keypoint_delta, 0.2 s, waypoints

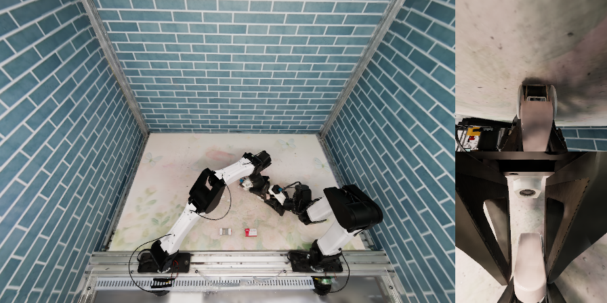R 211 868 405, -75 48 45, 52 2 85, 26. L 196 841 413, 46 83 -31, 51 4 86, 27. Camera 884, 1 77 63, 100 -1 0

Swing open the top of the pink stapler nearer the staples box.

R501501501504499507494499491 L504497500500499503500501503
